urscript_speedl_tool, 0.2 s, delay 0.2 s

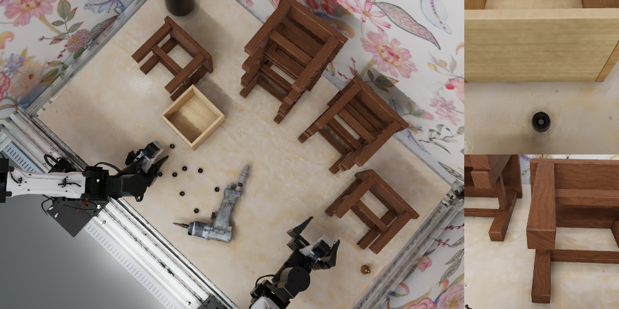R 251 1051 -83, 66 28 70, 73 -2 -68, 93. L -211 1107 140, 57 58 58, 72 0 -70, 34. Camera 1146, 0 99 13, 100 0 0

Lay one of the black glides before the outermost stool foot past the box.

speedl(in_tool([0.000, 0.000, 0.000, 0.00, 0.00, 0.00]), a=5) # right
rq_move(0) # right
speedl(in_tool([0.001, 0.000, 0.001, 0.00, 0.00, 0.00]), a=5) # left
rq_move(166) # left
